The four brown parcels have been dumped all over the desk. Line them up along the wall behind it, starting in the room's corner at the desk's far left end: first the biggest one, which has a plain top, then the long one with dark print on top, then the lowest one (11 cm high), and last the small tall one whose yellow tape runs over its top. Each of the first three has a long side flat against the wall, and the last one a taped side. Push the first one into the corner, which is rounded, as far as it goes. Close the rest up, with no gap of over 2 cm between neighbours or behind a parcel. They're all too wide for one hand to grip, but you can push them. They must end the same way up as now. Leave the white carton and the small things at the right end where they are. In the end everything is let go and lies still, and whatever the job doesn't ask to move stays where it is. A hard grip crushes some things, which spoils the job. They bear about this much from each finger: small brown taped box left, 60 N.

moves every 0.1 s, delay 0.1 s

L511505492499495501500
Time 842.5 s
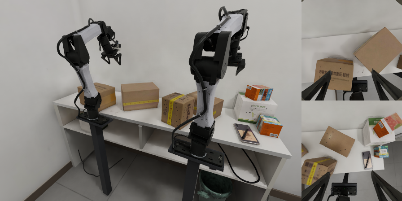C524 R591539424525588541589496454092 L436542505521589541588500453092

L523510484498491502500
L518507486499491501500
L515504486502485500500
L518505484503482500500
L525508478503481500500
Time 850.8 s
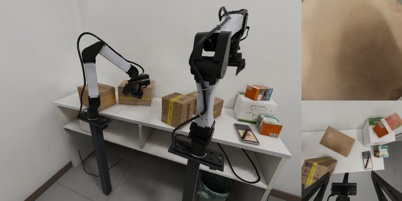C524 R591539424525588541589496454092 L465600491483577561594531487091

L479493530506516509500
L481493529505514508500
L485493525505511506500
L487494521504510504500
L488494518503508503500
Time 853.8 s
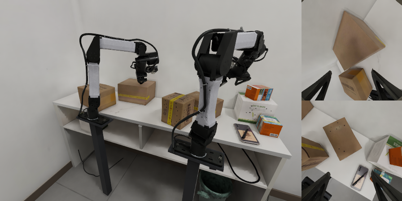C524 R600556428499584555599493514092 L481563493488571570521571432091

R503516507508479498500 L532502516493515512500
R503516506508481498500 L530503516493514511500
R503518506508481498500 L530507517493515513500
R503517506509481498500 L529508515493515513500
R503516506508482498500 L527508515493514511500
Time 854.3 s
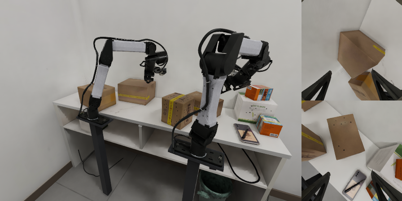C524 R602565428487581557593490534092 L495564499489572568498569427091

R502515505508484498500 L522509512494513510500
R501512505508486498500 L517509510494511509500
R501510505508488498500 L513508508495509508500
R501508505507490499500 L511508507495508507500
R500506504506492500500 L508507506496506505500
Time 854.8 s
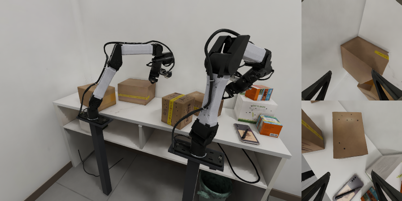C524 R603572429479579558586487550092 L504566504489573567479564426091

R500505503506494500500 L506507505496505504500
R500505503505494500500 L505507505496504504500
R501505503505494500500 L506508505496504504500
R501506504505495500500 L506509505496504504500
R501503503505496501500 L504508504496503503500
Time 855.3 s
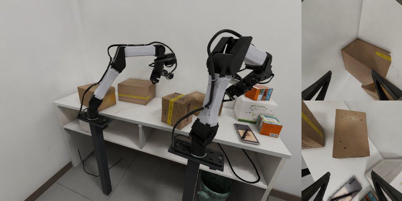C524 R603575429475578558581484556092 L508567505489573567471562427091

R500501503504498501500 L501506503496502501500
R500499502504499501500 L500504503497501500500
R499498502503499501500 L498504503497500500500
R499498502503499502500 L498504502497500500500
R500498502503500502500 L498504502497500500500
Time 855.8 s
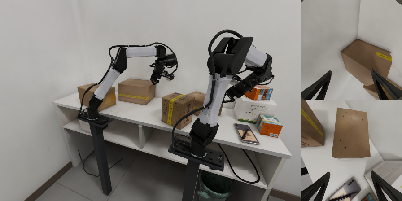C524 R603576429474577558580483558092 L508568505489574567468561427091

R500498503503500501500 L498504502497500500500
R500497503503500501500 L498504502497500500500
R500497502503500502500 L498504502497500500500
R500498502503500502500 L498504502497500500500
R500498502503500502500 L498503502
R500497503503500501500 L499503501
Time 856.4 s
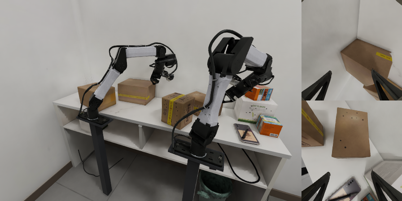C524 R603576429474577558579483558092 L508569506488575566468560426091

R500498502503500502500
R500498502503500502500
R500497502503500502500
R500497502503500502500
R500497503503500501500
R501497503503500501500
R500497502503500502500
R500497502503500502500
R500497503503500501500
R501497503503500501500
R500497503503500502500
R500497502503500502500
R500497503503500501500
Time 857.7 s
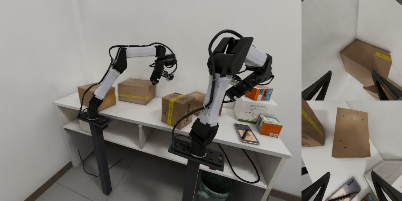C524 R603576429474577558579483558092 L508569506488576565468558426091

R501497503504500501500
R500497502503500502500
R500497502503500502500
R499509503503501502500 L499507501498500502500
R499520504503501502500 L498515502496500504500
R496532503502501503500 L497530502495499506500
R495537503502501503500 L497543501494498508500
R493538503501501504500 L498547500495498509500
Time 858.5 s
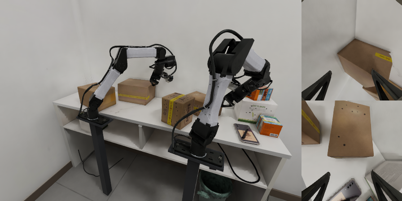C524 R604584430476577559579480558092 L507574507486577562467556424091

R492536504501501505500 L498548500495497508500
R492534506501501505500 L496546501496496507500
R491530507501501504500 L496541502497496506500
R485523513501500504500 L491537503496495508500
R482516518501500504500 L487534504496495509500
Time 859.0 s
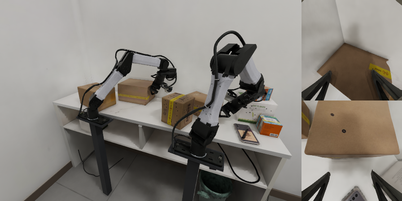C524 R603599431476577559580480557092 L505591507475578558463547420091

R481509522501499504500 L482523507497496506500
R482504523501498504500 L477513508498497504500
R482502527501496503500 L473504510499498503500
R482501531501494503500 L471493512
R480499538502491502500 L468482516502499501500
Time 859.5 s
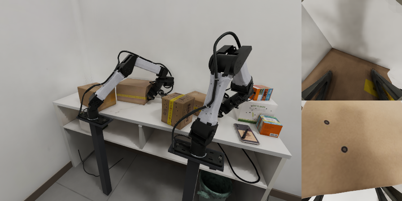C524 R597603439473576559577481561092 L497604510464577553462539416091

R481495543503490500500 L467478517503499501500
R484493540504491499500 L470479516503500501500
R482493540505490499500 L469481517503500502500
R480494540505490499500 L466481518504500503500
R476494543505489499500 L462481519504500504500
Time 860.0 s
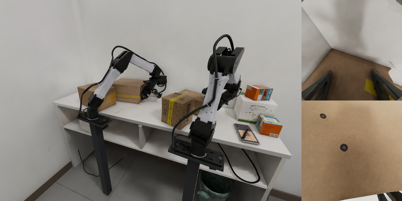C524 R589604452465576555567480571092 L484603515462577550464538415091

R481493534504492499500 L470481516504501504500
R481493533504492499500 L470481516504501504500
R478493535505491499500 L468482516505501504500
R473494540505489499500 L462481518505501505500
R477494532504491500500 L468481515504501505500
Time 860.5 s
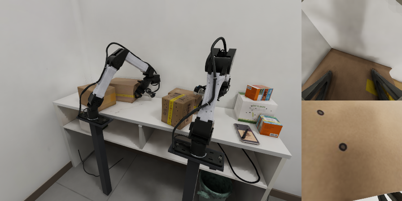C524 R580604464459576551556476579092 L472603520458576550464537414091

R476493530504493500500 L468481516504501505500
R472493530504493500500 L467482516504501505500
R466494534505492500500 L461482518504500505500
R472494528504494501500 L468482515504500505500
R471495526503496501500 L467482514504500506500
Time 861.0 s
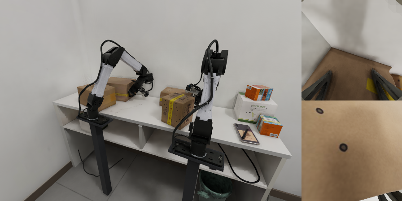C524 R569604475455575549546473585092 L459603526454574550463536414091

R469494527504497501500 L466483515504500506500
R462494530504497500500 L460483517504500506500
R469495524503498501500 L466483515504499506500
R469495523502499501500 L466482514504500506500
R468496524503499501500 L467483515504500506500
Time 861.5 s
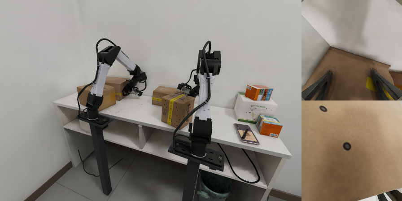C524 R556604483453574549540469586092 L445602532450571550463535414091

R462495528503499501500 L461483516504500507500
R468495522 L467483513503500507500
R467495521502500501500 L466483512503500507500
R466494523503501500500 L466483513503501507500
R460494526504501500500 L460483515503500507500
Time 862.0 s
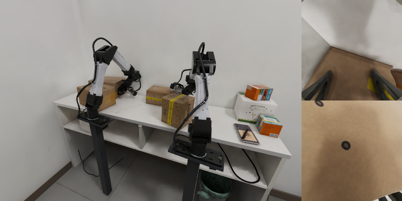C524 R545605490453573549538466586092 L434603537447569550464535414091

R467494521503500501500 L467482511502500507500
R467495520502501501500 L467483511502500507500
R466495523503502501500 L467483513502501507500
R459494526504502501500 L460483515502500508500
R466495520503501501500 L468484510501500507500
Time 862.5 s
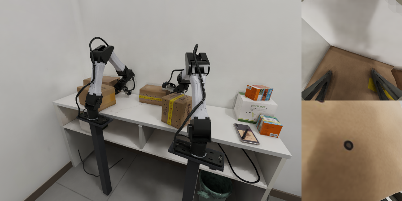C524 R531605497454572552537463585092 L421602543444566550463535414091

R468495518 L467484510501500507500
R469494520503502501500 L465484513502500507500
R465494521504501500500 L460484515502500507500
R463494520503501500500 L457485514501500507500
R465494519503501501500 L458488514499501507500
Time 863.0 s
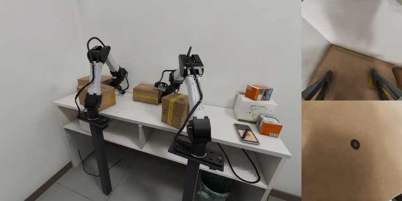C524 R519605503455572553536461584092 L406601549439561550464535414091

R475493515503501501500 L471490509499501506500
R499491505502501501500 L477492507498501505500
R518488498502501502500 L481495508498502504500
R522476490500506502500 L479496509499501504500
R522463482498511502500 L479497508499501504500
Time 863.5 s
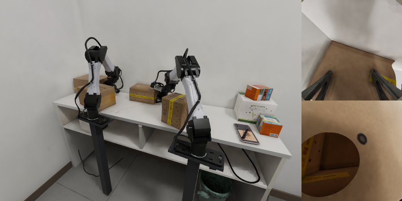C524 R514606504456572553537461584092 L395599553437559551462534414091

R517460485499511502500 L480497507499499504500
R510452487500515502500 L480497506500498503500
R508454482497518503500 L480496506501497503500
R506456477495521503500 L493493500501497503500
R505454477497523504500 L505491495501496503500
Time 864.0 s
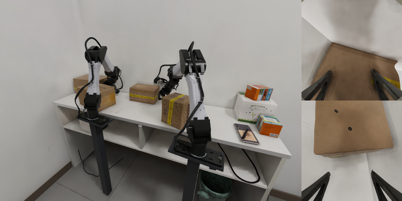C524 R521594495465577554552469579092 L395600554438559552459532415091

R500455477498524504500 L516484490502496503500
R499457475498524504500 L527475488504497501500
R500468484499518503500 L525473496507498500500
R501473486500517503500 L519457501512499496500
R501476485499516503500 L515445501514499493500
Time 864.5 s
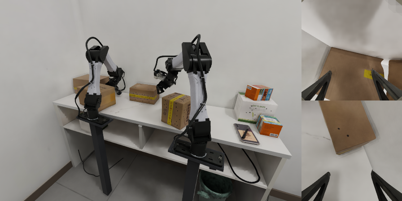C524 R519583487475578558570474566092 L401600547437561547459526412091

R499474481499517504500 L517436499515500491500
R499474488502513503500 L517448504514501492500
R499474488502513503500 L517451501512501490500
R499476485501514503500 L515453494510501488500
R498475482501515504500 L516445491512501486500
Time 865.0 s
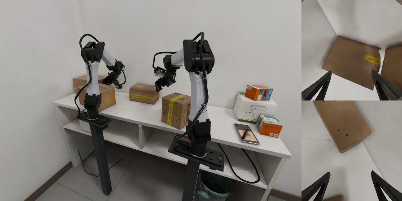C524 R518579482482580558579477556092 L404587544440562551462534414091

R499476487502513504500 L515450498513501487500
R499476487503513504500 L512452494512500486500
R499478484502515504500 L509456485509500484500
R497476480501516504500 L507452480509500482500
R498478486502513503500 L508456490511500485500
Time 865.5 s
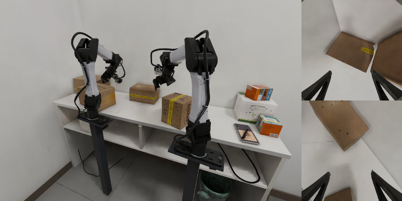C524 R516574476488580558587481545092 L406574537449567553468542415091

R499477486503514504500 L502461487510497483500
R498476483503516505500 L496467479506496482500
R497475482504516505500 L495467477506495482500
R497475478504518506500 L493465477508494479500
R498477474503521506500 L491471474506492477500
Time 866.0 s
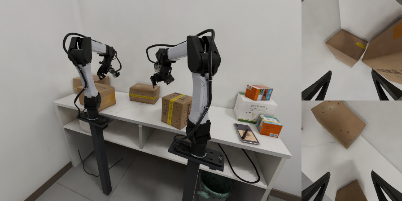C524 R514569470494580559594485531092 L403565527458575552482549415091

R499481480503518505500 L494478481505494481500
R499481480504520506500 L495481482505493481500
R500482475503522506500 L491486478503491479500
R498482468503524507500 L485489474502488478500
R498480468505526507500 L486489476503488477500
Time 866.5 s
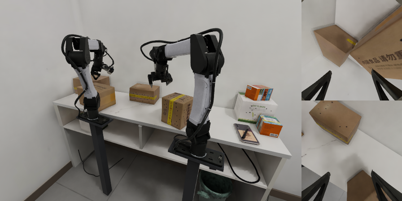C524 R510565458503582557599490509092 L393564513469586542510546412091

R501483470506526507500 L489491479503489478500
R503485474506525507500 L492492483504491481500
R505487478506522506500 L496490488505493484500
R506488487506517504500 L501488495505497489500
R506489489506514504500 L502489496505498491500
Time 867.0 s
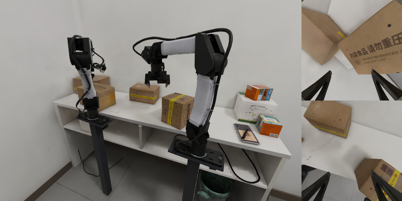C524 R508564448512582556599494487092 L386567504481592534533539414091

R507490489506512503500 L501489496505498492500
R506490488506511502500 L499489495504497492500
R506490489505510502500 L501489495504498493500
R506491490505509502500 L501489497505499494500
R506491491505508502500 L501489498505499495500
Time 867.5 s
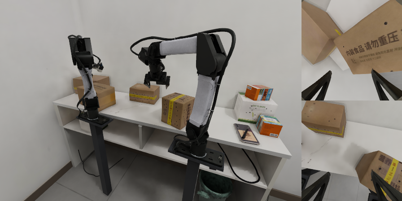C524 R509564444517582555597496476092 L384568501487594533543535416091

R506491490505508501500 L501490497504499495500
R506491491505507501500 L501490496503500496500
R505491495505506501500 L502490499504501497500
R505490497505504501500 L504489501504502498500
R505490498504503501500 L505489503504502499500
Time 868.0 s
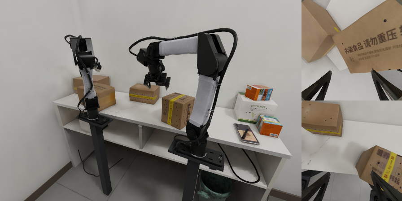C524 R509564441520582554595497470092 L383568499491594532547533418091

R505490498504502500500 L504489502504502499500
R505490498504502500500 L504489502504502499500
R504490499504501500500 L504489502504502499500
R504490499504501500500 L504489502504502500500
R504490499504501500500 L504489502504502500500
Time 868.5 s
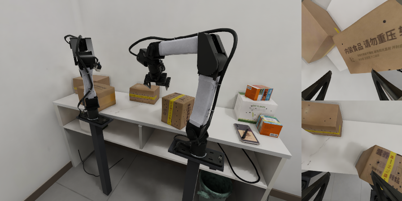C524 R509564441520582554595497469092 L383568499492594533547533418091

R504490499504501500500 L504489502503502500500
R504490499504501500500 L504489502503502500500
R504490499504501500500 L504489502504502500500
R504492499504501500500 L504489502504502500500
R503495499 L504489502504502500500
R502498500 L504489502504502500500
R500500500 L504489502504502500500
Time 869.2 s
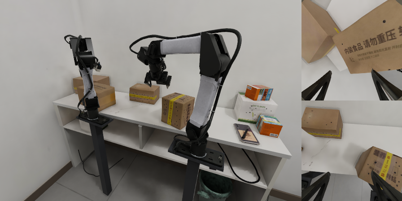C524 R510561441520580557595499468092 L383568499492594533547533418091

L503489502503501500500
L502491502
L501494502
L501497501
L501497501
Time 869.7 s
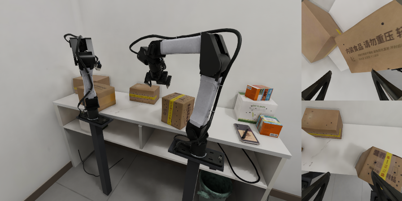C524 R510561441521579557595499468092 L384566499492593535547534418091

L501497501
L501497501
L501497501
L501497501
L501498501
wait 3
R505501488500503500500 L499499488500498498500
R510501477500505501500 L498499476500497495500
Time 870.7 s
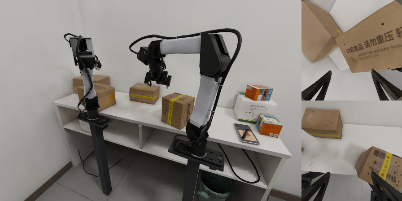C524 R510561440521579557595498468092 L384566499492593535547534419091

R513500467502509503500 L497500466501495493500
R515497465505512505500 L497504463501494491500
R514498467506514505500 L500509466500495490500
R515506470507518506500 L501517467499495486500
R514512471508522507500 L502521467499494484500
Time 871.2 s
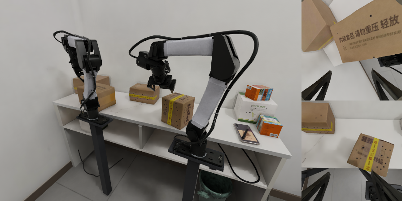C524 R515563425526579555591497460092 L381563485496593536559531426091

R511510480507519506500 L503519477499496486500
R508516487508521508500 L505521484500496486500
R508523490509523508500 L505526485501493484500
R508533492507521506500 L505530486500492481500
R505538496507518505500 L505529491500493481500
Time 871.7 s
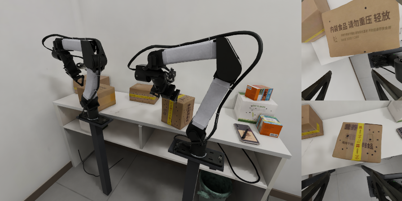C524 R520571416536577552580503440092 L380569475507593536573520434091

R503537499505514503500 L505527495500494483500
R504539501504509501500 L507533496500494482500
R504540505503505500500 L507540496500494482500
R505531504501503499500 L506536497499496484500
R510521508500501497500 L507538500500498486500
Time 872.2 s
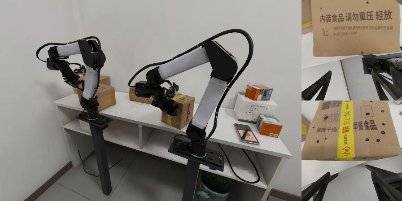C524 R522587416540576551571510430092 L381580472521591537581505442091

R513515514 L508543502500499488500
R514511513 L510539501500499488500
R516505512499497497500 L515532506499499488500
R516500514499494498500 L517526512500499490500
R520498517499490498500 L521520516500499491500
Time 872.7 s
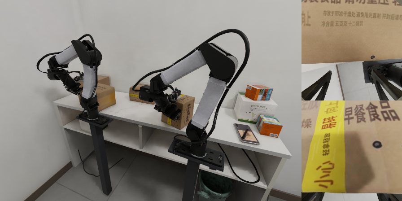C524 R526593419541576551570511429092 L382591474528588538582498443091

R523498518498487497500 L524514517499498491500
R527499522497483495500 L525510519500496491500
R529501526495479495500 L527509520501494492500
R522502518494480494500 L525507515501494492500
R518504519492478493500 L527505517502493492500
